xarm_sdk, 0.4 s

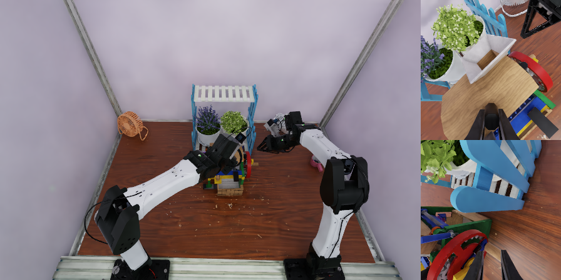R 450 -169 130, 26 63 -74, 25 -78 -58, 21. L 354 -5 219, 68 -30 -67, -62 -72 -30, 16. Camera -115 58 882, 64 0 -77, 0 -100 0
right.set_servo_cartesian([449.6, -169.3, 130.4, -142.0, -20.9, 2.2])
right.set_gripper_position(192)
left.set_servo_cartesian([354.3, -5.5, 219.2, -155.5, -42.8, -57.8])
left.set_gripper_position(146)

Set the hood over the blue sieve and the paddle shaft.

right.set_servo_cartesian([449.6, -169.3, 130.4, -142.0, -21.0, 2.2])
right.set_gripper_position(188)
left.set_servo_cartesian([348.4, -3.4, 213.3, -150.4, -44.9, -61.3])
left.set_gripper_position(0)
